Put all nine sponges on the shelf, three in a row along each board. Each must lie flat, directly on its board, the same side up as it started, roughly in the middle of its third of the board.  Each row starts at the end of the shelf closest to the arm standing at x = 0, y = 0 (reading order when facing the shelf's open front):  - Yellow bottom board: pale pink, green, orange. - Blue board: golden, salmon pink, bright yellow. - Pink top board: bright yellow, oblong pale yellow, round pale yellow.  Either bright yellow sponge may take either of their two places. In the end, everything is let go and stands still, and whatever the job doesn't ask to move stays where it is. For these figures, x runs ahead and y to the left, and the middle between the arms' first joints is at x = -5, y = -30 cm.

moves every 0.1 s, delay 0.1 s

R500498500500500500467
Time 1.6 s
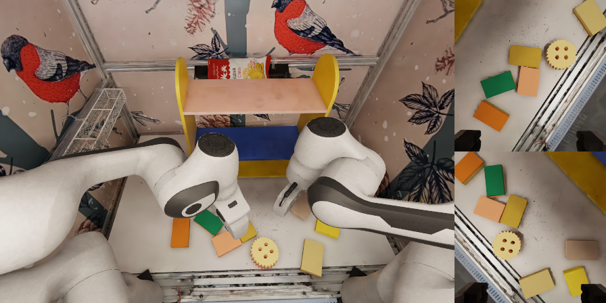C550 R545648323498600498567503574078e633563247 L492649310498600497557499418078e399561246

R500497500500500500467
R500497500500500500483
R500499500500500500505
R500500500500500500505
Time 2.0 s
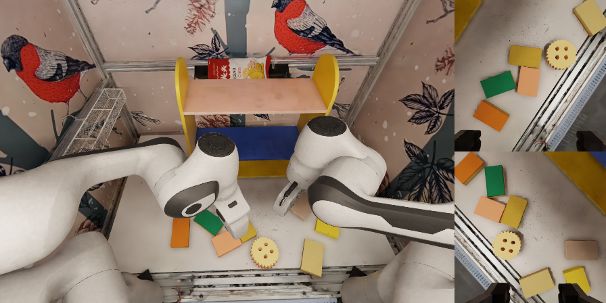C550 R545647323498600498567503574043e633563247 L492649310498600497557499418078e399561246

hold
hold
hold
hold
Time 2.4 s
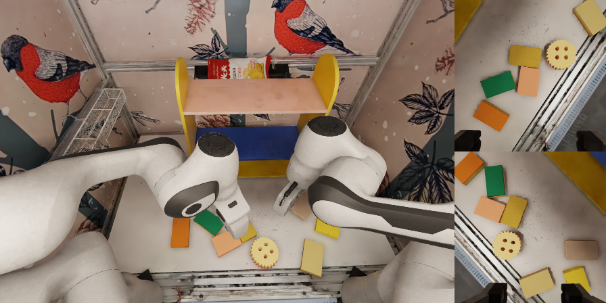C550 R545647323498600498567503574045e632563247 L492649310498600497557499418078e399561246

R502500502e499500500
R506503508502500498500e496499499
R513506516504499495500e491498499
R519509524506499493500e486496500
R525511530507499491500e482495500
R532513535508498489500e480495501
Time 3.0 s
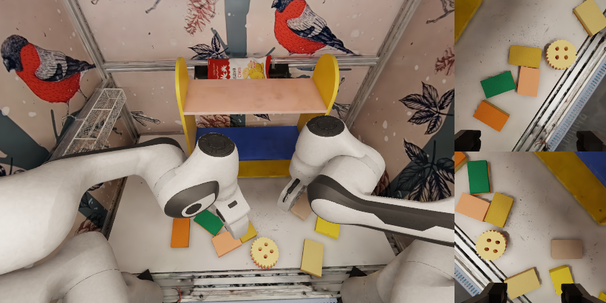C550 R552649330505600504566493575045e629562247 L492649310498600497557499418078e399561246

R537514538508497487500e477494503
R542515539508496485500e475494506
R548515539506495484500e474494508
R552516537505494483500e474494511
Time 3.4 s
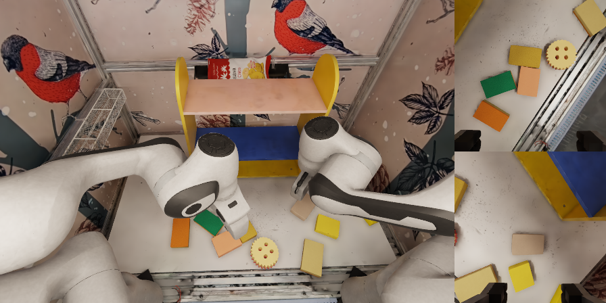C550 R568655346524596516559472576045e620560248 L492649310498600497557499418078e399561246

R556516535503492483500e475495514
R557518530502491482500e477495518
R558519525499490483500e479496521
R558521520497489483500e482497525
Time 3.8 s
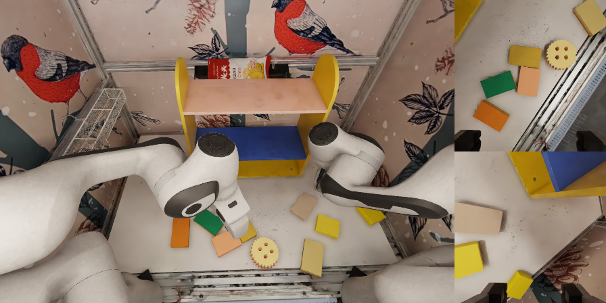C550 R592662359546586523540457581045e610558255 L492649310498600497557499418078e399561246

R558523515494488485500e486497527
R556525509492487486500e490498529
R552526504491487489500e495499529
R549527498490486490500e499500529
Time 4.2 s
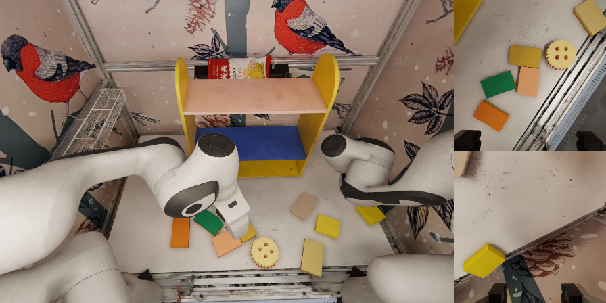C550 R617672365560576524515460590045e605557265 L492649310498600497557499418078e399561246

R545529492488486492500e504501528
R540530488488487495500e507502527
R535529486488487497500e511502525
R530528482488487499500e513503521
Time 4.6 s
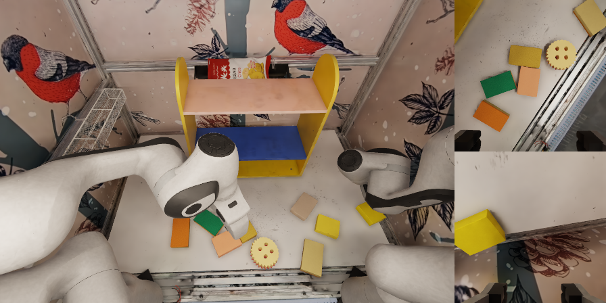C550 R635684361563574523493476597045e607557277 L492649310498600497557499418078e399561246

R525527479489488500500e515503518
R520524479490489501500e515503515
R516521480491490502500e515503513
R512519481492491503500e514503510
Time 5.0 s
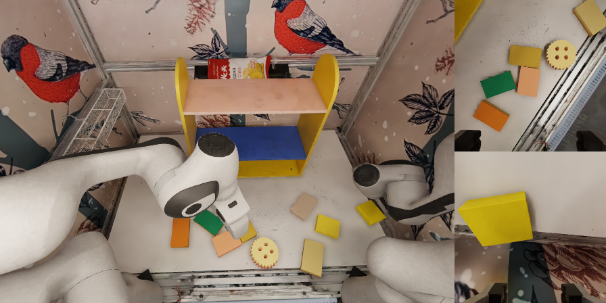C550 R646695352560577521476492597045e613558284 L492649310498600497557499418078e399561246

R510515484493492503500e513503508
R507512487495494502500e511503506
R504508491497496502500e508502504
R502505494498498501500e505501502
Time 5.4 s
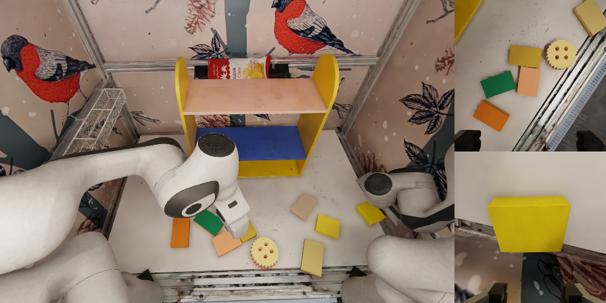C550 R649701346555581519467500594045e618559287 L492649310498600497557499418078e399561246

R500502498e503501501
hold
hold
hold
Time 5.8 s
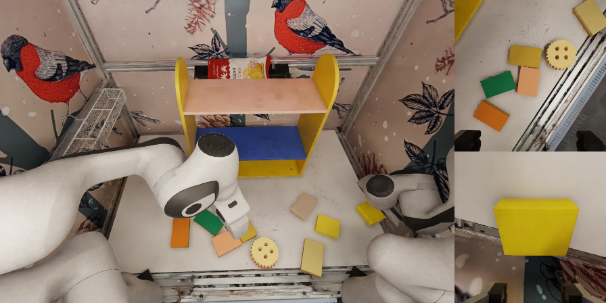C550 R650702345554582519465501594045e619560288 L492649310498600497557499418078e399561246

hold
R503504501
R506507502
R514514506
R519519509
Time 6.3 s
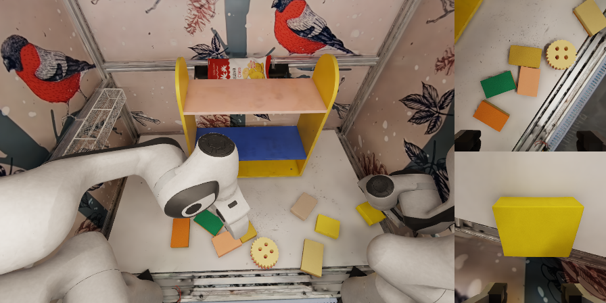C550 R651704345555582519466502594045e621561290 L492649310498600497557499418078e399561246

R521524509
R519525509
R507521504
R497518500
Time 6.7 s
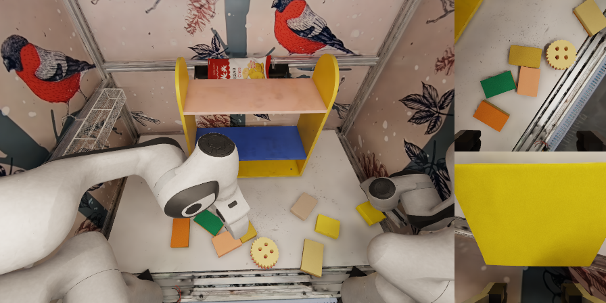C550 R659713348554582518466502594045e630566300 L492649310498600497557499418078e399561246

R483509495
R476502493
R471498490
R470498489
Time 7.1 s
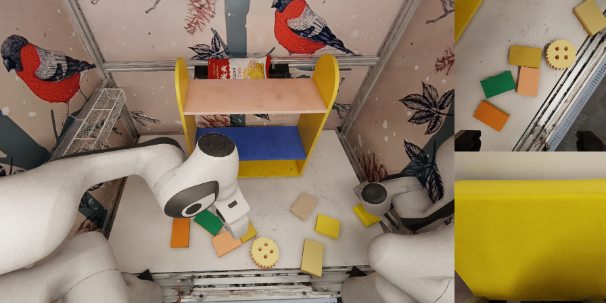C550 R652717346554582519465501594045e631568303 L492649310498600497557499418078e399561246

R473499491
R477499492
R494487498
R508475503
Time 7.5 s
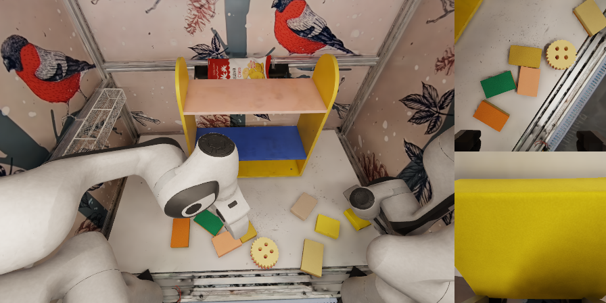C550 R642716342554582519465501594045e625566301 L492649310498600497557499418078e399561246

R513459504500499500533
R508452500500499501533
R502470499500500501519
R500491499
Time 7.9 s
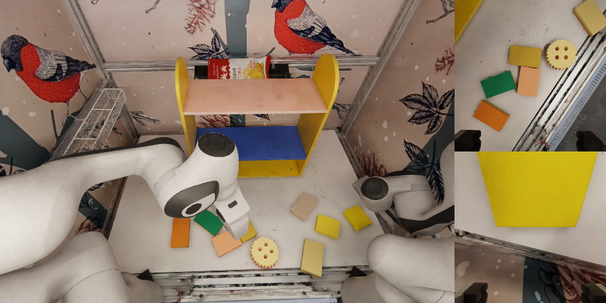C550 R645701344554582520465500594079e617559287 L492649310498600497557499418078e399561246

R500506499
R501502502
R500498501
hold
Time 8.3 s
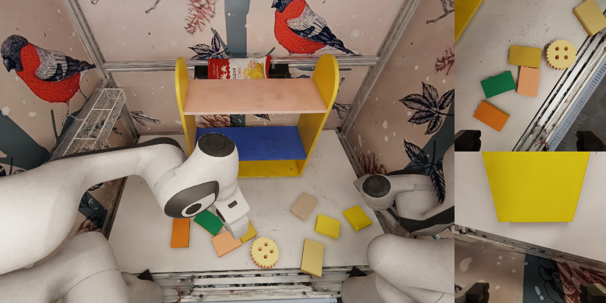C550 R645700344554582519465501594076e615559285 L492649310498600497557499418078e399561246

hold
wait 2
Re500500500
R500500501499499499500e500500500
R500500501498498499500e500500500
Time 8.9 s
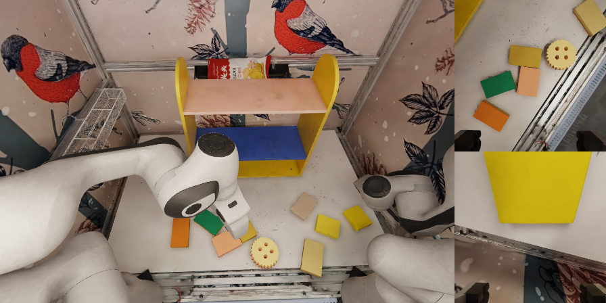C550 R645700343554582519465501594076e615558284 L492649310498600497557499418078e399561246

R500500500497498499500e500500501
R500500500495497499500e500500501
R500500501494497499500e500500501
R499500501494496499500e500500501
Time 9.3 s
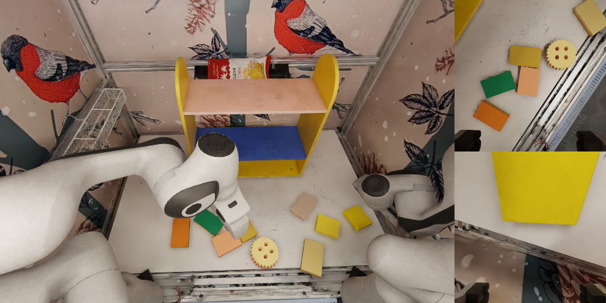C550 R645700343554582518461506592076e615558285 L492649310498600497557499418078e399561246

R499501501493495499500e500500502
R499501501493495499500e501500502
R499501501492494499500e501500502
R499500501491493499500e500500501
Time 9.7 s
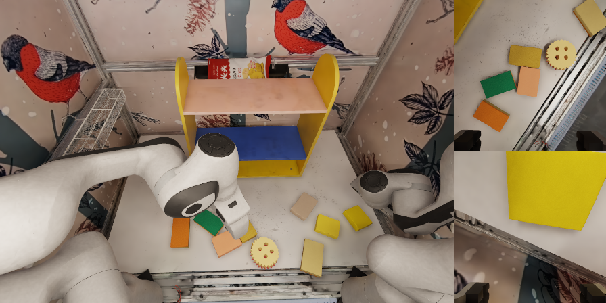C550 R645700344554583514454515588076e615559285 L492649310498600497557499418078e399561246

R499501500490494500500e500500501
R499501501489493500500e500500502
R498501501489492500500e500500502
R497500501489492501500e500500502
